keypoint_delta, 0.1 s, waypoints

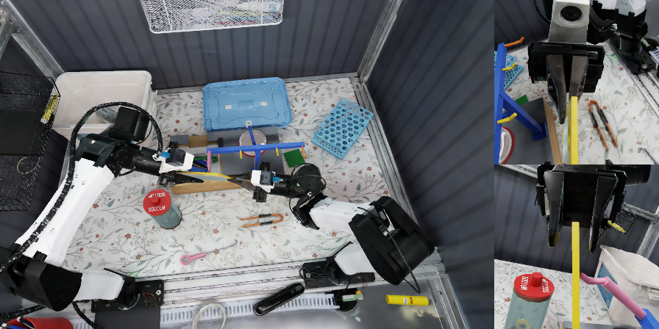R -53 680 314, -98 -16 8, 13 -31 94, 5. L -128 632 306, 90 44 -7, -17 20 -96, 30. Camera 923, -2 89 46, 100 2 0

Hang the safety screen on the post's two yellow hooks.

R501502503500502515500506506 L500499500504497531494508474
